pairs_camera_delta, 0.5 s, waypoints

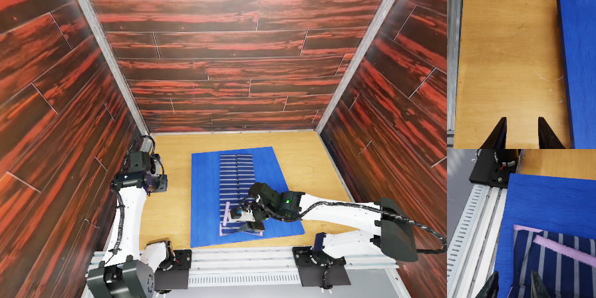R 59 298 703, -68 59 44, -20 -73 65, 33. L -267 147 758, -1 21 98, 100 -3 1, 33. Camera 867, -1 -66 -75

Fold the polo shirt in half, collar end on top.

R: position x=-26 y=+38 z=+27 rotation rx=+0.7 ry=+0.6 rz=+0.1 grip=+1 | L: position x=+0 y=+0 z=+0 rotation rx=+0.1 ry=+0.0 rz=+0.0 grip=+1
